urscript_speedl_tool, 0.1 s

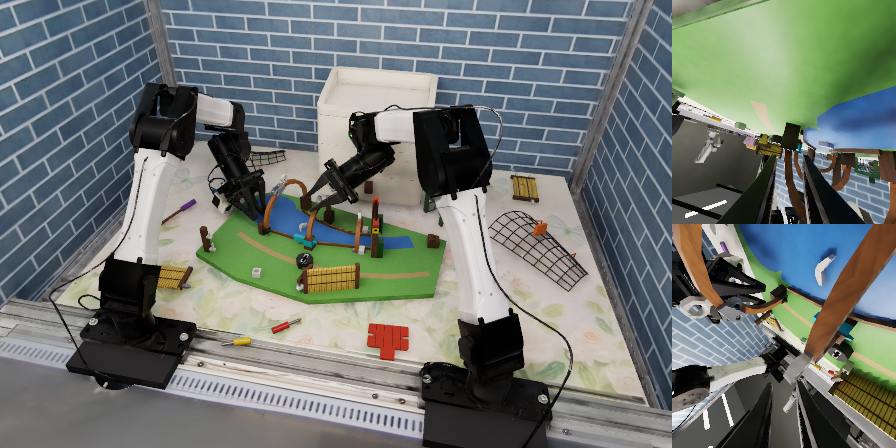R -51 568 805, -82 52 -23, 57 72 -39, 24. L -180 641 864, 46 71 -52, 57 21 79, 28. Camera 704, 0 62 79, 100 0 0

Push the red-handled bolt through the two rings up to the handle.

speedl(in_tool([0.000, 0.000, 0.000, 0.00, 0.00, 0.00]), a=5) # right
rq_move(188) # right
speedl(in_tool([-0.090, 0.133, -0.170, -0.40, 0.57, 0.89]), a=5) # left
rq_move(174) # left
